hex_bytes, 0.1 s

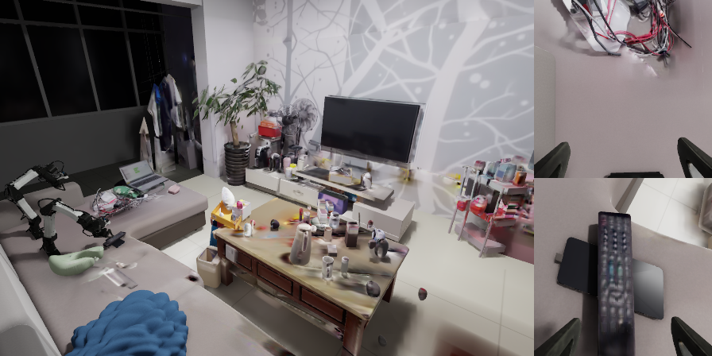R -1246 1273 1871, 29 79 54, 95 -17 -26, 81. L -1808 1043 2271, 31 87 38, 77 0 -63, 94. Camera 1367, 0 39 92, 100 0 0

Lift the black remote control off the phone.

7CA80083B8417F8825256800800800800800800000
